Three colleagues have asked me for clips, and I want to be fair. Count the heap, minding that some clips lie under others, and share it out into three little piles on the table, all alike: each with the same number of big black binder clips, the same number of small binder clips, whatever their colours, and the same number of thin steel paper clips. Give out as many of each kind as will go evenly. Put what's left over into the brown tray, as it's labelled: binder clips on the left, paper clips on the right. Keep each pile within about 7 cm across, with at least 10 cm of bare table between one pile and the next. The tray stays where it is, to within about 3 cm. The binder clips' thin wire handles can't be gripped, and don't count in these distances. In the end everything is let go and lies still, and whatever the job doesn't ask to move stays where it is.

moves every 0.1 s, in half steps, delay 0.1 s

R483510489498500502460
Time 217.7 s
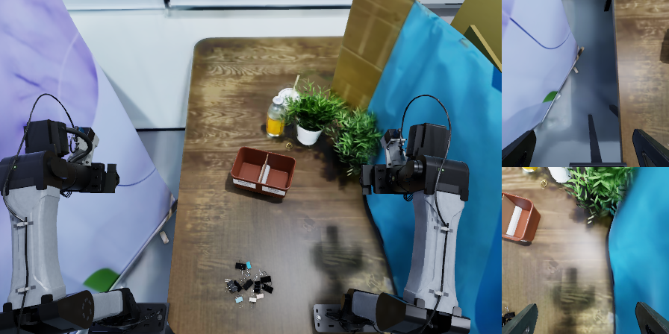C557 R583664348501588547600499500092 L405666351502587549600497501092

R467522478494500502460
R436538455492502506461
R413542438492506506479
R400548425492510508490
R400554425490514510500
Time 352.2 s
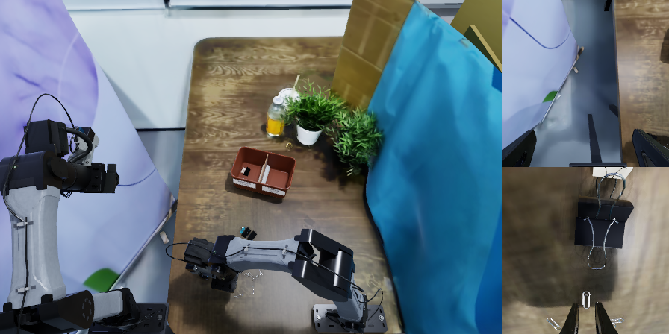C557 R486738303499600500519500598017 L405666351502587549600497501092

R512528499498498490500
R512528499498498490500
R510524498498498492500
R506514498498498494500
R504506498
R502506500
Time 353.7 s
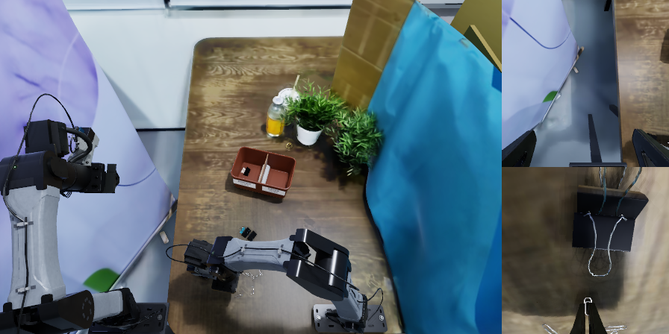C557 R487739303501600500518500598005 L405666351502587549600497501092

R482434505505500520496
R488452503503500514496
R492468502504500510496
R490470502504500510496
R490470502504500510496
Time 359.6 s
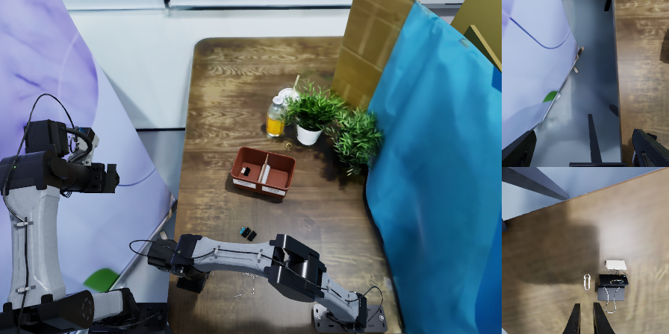C557 R465729302495600501523500597014 L405666351502587549600497501092

R620492458508422502500
R620508458508418502500
R598524467506432500500
R579532474506448498500
R551538484504466498500
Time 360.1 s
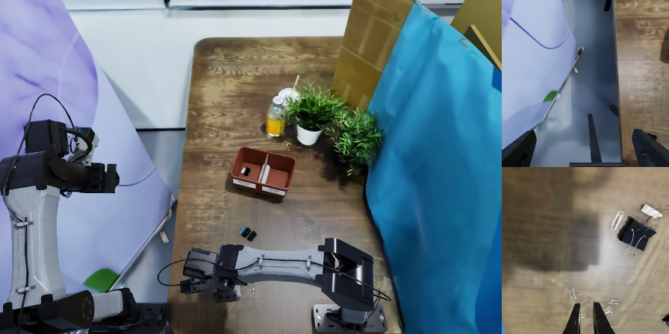C557 R486726295490599503482496598014 L405666351502587549600497501092

R537540488502480496500
R522526495500490498500
R518516495500494498500
R516510497
R516510497
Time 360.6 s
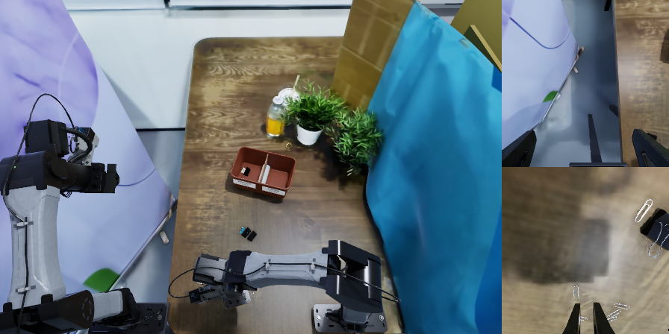C557 R490731293490599503472495596014 L405666351502587549600497501092

R516510497
R514508497
R510504496
R506502498
hold
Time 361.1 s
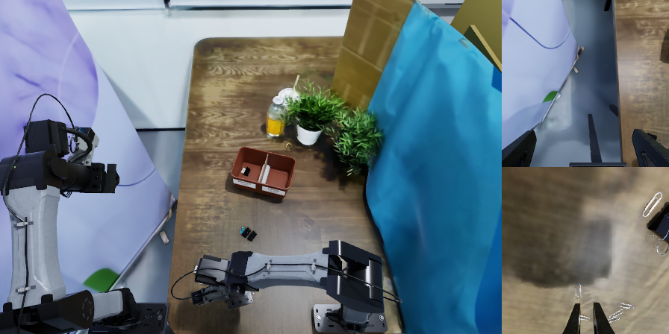C557 R491732293490600502471495596014 L405666351502587549600497501092

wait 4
R508520496498504492500
R516538495495508484500
R520550495495506480500
R522558495495506476500
R520550495495506480500
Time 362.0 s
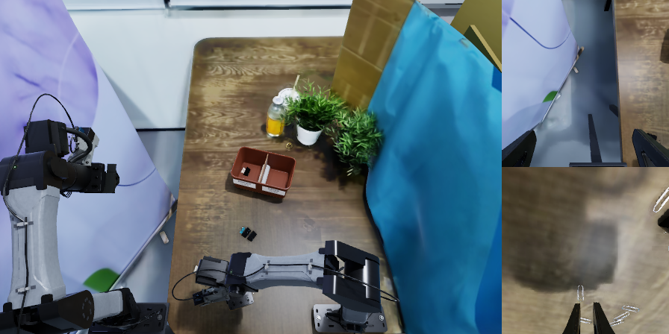C557 R493735293494600502471497596014 L405666351502587549600497501092

R518540497497504484500
R514528497497504488500
R512524497497504488500
R512524497496504490500
R510522496498504490500
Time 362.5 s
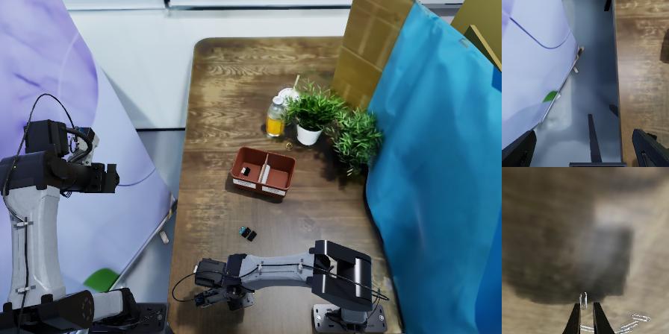C557 R494738292498600501472499596014 L405666351502587549600497501092

R510520496498504490500
R510520496498504490500
R508516498498504492500
R502508500
hold
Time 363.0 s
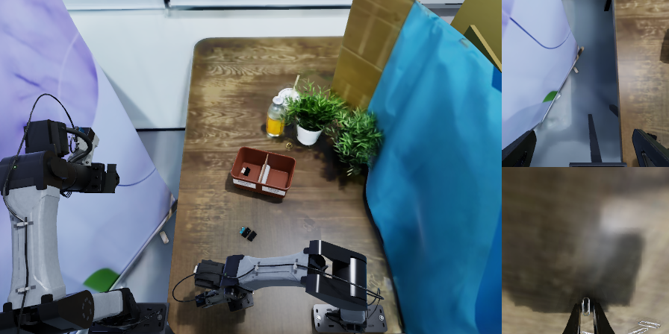C557 R495740292501600500473500596014 L405666351502587549600497501092

hold
R500504500500500498487
R500504500500500498487
hold
hold
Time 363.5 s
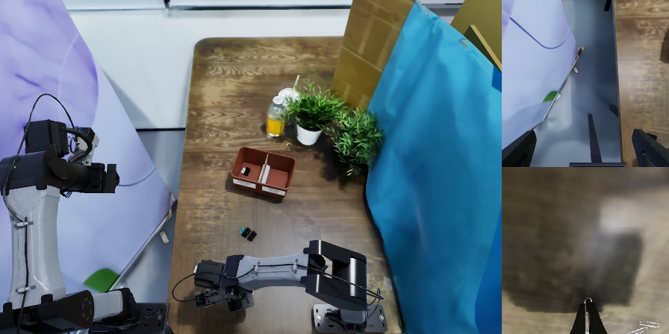C557 R495740292501600501474500596005 L405666351502587549600497501092

hold
R490476502500500508496
R480448503503500518496
R476434503503498524496
R470422505505500530496
R476438503503498524496
R484460501501498514496
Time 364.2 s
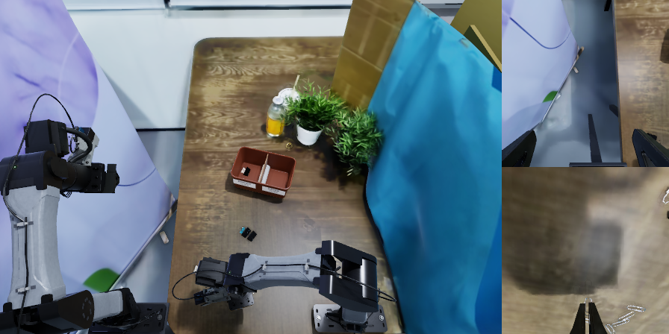C557 R493734293495600502474497596005 L405666351502587549600497501092

R490474502502498510496
R490476502502498510496
R488476501502498510496
R490476502502498510496
R490478502502498508496
R492484500500500506496
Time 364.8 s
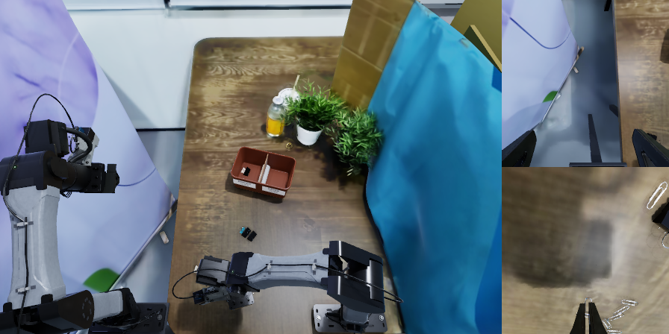C557 R492732293491600502474495596005 L405666351502587549600497501092

R494492500
R494496500
R496496500
R496496500
R496496500
R496496502
R496496502
R496498502
hold
